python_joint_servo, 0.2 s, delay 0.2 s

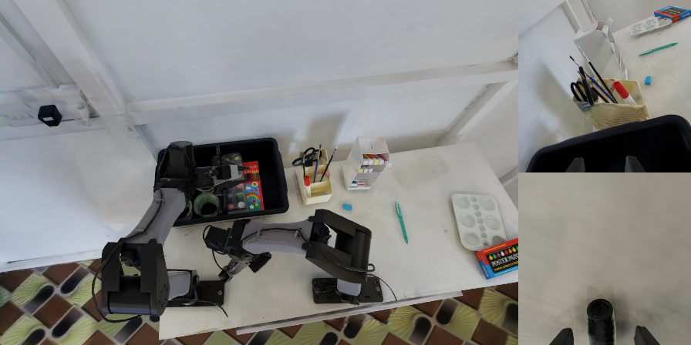R joints 72 104 63 -54 9 -57, 108 34 21, 11 -14 -98, 77 64 -1, 43. L joints -3 77 45 -8 73 63, 287 57 214, 17 -96 -21, -92 -8 -39, 30. Camera -89 15 900, 49 0 -87, -2 -100 -2
right.servo_j([1.254, 1.810, 1.101, -0.948, 0.161, -0.997])
right.gripper.move(0.043)
left.servo_j([-0.058, 1.349, 0.792, -0.145, 1.267, 1.099])
left.gripper.move(0.030)

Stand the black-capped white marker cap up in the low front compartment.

right.servo_j([1.254, 1.811, 1.078, -0.918, 0.158, -1.016])
right.gripper.move(0.044)
left.gripper.move(0.029)
